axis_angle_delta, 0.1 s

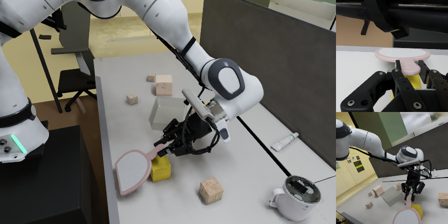R 407 -196 122, -89 -1 -45, -1 100 -1, 34. Camera 283 -641 607, 25 76 -60, 95 -31 1

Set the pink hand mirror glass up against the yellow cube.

position: 0.3 0.6 -1.3; rotation: 0.84 0.36 -0.40 1.3; gripper: 0.0
